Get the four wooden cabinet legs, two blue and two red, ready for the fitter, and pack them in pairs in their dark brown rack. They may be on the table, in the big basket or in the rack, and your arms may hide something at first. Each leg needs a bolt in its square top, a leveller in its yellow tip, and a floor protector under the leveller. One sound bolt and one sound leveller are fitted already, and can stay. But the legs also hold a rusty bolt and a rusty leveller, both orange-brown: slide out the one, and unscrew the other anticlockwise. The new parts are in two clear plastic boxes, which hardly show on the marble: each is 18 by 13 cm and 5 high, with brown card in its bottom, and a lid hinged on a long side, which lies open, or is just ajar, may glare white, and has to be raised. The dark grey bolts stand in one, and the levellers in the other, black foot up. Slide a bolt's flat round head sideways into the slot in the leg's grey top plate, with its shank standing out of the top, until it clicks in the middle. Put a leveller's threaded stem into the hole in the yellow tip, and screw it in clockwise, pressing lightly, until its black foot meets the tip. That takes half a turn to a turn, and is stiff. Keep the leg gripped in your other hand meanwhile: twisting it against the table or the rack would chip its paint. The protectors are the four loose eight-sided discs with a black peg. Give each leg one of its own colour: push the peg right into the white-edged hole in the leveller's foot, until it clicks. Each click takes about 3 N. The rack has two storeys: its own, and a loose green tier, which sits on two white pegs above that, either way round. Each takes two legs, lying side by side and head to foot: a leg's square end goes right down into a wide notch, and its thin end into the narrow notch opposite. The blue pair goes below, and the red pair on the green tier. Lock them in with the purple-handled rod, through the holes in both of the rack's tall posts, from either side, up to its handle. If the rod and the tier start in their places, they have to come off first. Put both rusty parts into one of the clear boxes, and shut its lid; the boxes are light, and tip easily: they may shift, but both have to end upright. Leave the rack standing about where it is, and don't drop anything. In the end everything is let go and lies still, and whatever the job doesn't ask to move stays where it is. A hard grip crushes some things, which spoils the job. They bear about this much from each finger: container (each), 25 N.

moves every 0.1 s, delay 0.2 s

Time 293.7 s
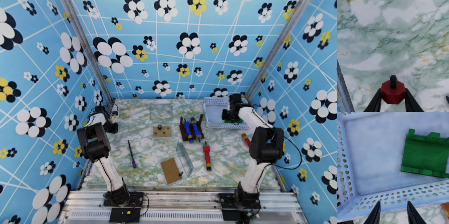C550 R604699401509590543597501478039 L407717384506596526598499481029

R540493537510506497500 L500503498
R539495535510505496500 L500503497
R538496534509505496500 L500503498
R527492527508503497500 L500503497
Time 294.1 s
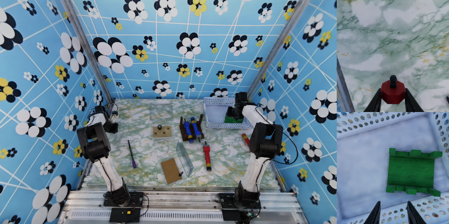C550 R615702410513587547595501470039 L406717384505596526598500482029

R523492525508502497500 L500502498
R521492523507502497500 L501502499
R521494523507502497500
R521495521507502497500
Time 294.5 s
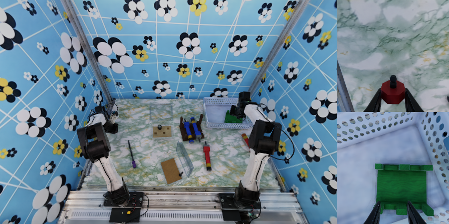C550 R622705416516586549594501467039 L406718383505597525598500482029

R518495517506501497500
R516492516506501497500
R512488515506500497500
R511488514506500497500
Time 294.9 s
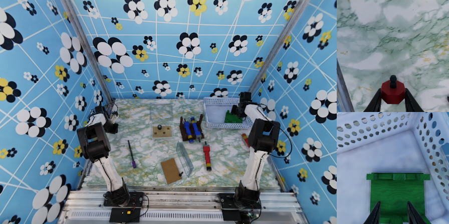C550 R627708419518585549594501465039 L406718383505597525598500482029

R511489514506500497500
R512491514506501498500
R513493514505501498500
R512492513505501498500
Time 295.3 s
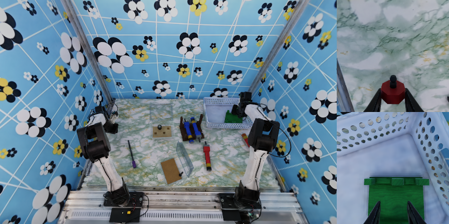C550 R628709420518584550594501465039 L406718383505597525598500482029

R510490512505501498500
R507488510505500498500
R506486509505500498500
R506486509505500498500
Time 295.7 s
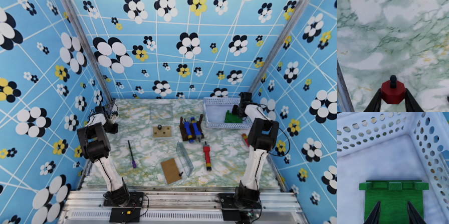C550 R629710421519584550593501464039 L406718383505597525598500482029

R506486509505500498500
R506488508505500498500
R505491506503500498500
R503496502
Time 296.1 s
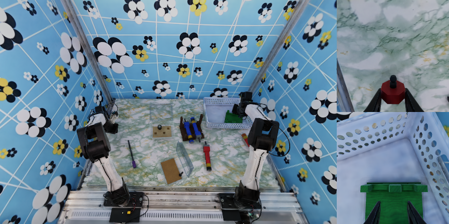C550 R630708423520583553593501464039 L406718383505597525598500482029

R501497501
hold
hold
hold
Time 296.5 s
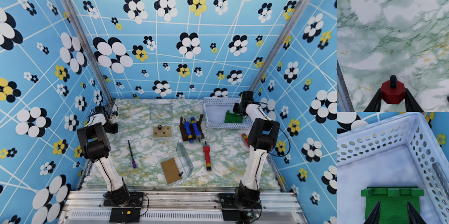C550 R631707424521582554593500464039 L406718383505597525598500482029

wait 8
R499503500
R500506501
R501513504
R502519506
R502519507
R502516507
R503510508
R503507509
